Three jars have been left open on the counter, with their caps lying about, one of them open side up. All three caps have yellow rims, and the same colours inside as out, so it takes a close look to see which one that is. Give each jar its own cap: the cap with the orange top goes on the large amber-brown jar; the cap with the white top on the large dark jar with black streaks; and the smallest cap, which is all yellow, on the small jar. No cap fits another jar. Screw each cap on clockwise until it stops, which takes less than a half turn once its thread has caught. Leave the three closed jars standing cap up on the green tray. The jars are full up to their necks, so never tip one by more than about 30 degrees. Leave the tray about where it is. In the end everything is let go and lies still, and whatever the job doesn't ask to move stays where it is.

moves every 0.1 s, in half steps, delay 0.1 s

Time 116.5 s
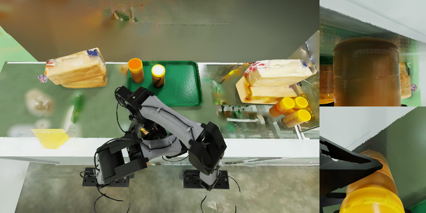C567 R488677301502600500417502556058 L488688300444554563426500433053

R504520502502506500490 L494502494
R504520504502506500490 L496502494
R504518504502506500490 L496502496
R504520504502506500490 L496502496
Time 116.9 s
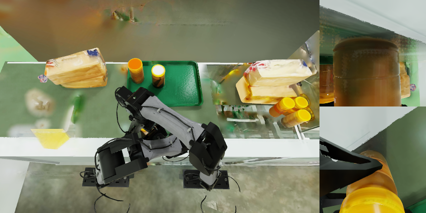C567 R488677300501600500417501556058 L488688300443553563426500433053

R504520504500506500490 L496502496
R504520504500506500490 L496502496
R504520504502506500490 L496502496
R502518502502506500490 L496502496
R504520504500506500490 L496502496
R504520504500526500490 L496502496
R504520502500546500490 L496502496
R504520502500572500490 L496502496
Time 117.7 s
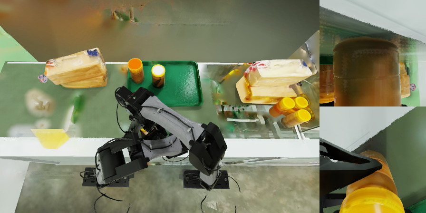C567 R488677300501600500419501559058 L488688300443553563426500433053

R504520502502590500490 L496502496
R504516502502600500490 L496502498
R502514502502606500490 L496502498
R504516504502612500490
